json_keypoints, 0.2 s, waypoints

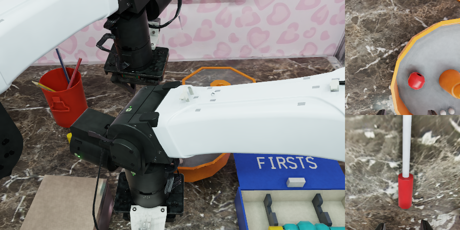R 191 38 65, 9 -1 -100, 9 100 0, 33. L 397 49 175, 25 -7 -97, -25 -97 0, 36. Camera -56 19 543, 71 -4 -70, -6 -100 0
{"right": {"points": [179.9, 38.8, 184.9, 188.1, 11.9, 65.2, 193.0, 64.6, 65.4]}, "left": {"points": [367.0, 56.6, 291.3, 389.5, 21.3, 175.4, 403.7, 75.8, 175.2]}}

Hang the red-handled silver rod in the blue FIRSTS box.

{"right": {"points": [184.6, 41.4, 161.9, 194.0, 15.1, 42.1, 198.6, 69.0, 42.8]}, "left": {"points": [367.2, 56.5, 291.4, 389.3, 20.8, 175.4, 403.8, 76.3, 175.2]}}
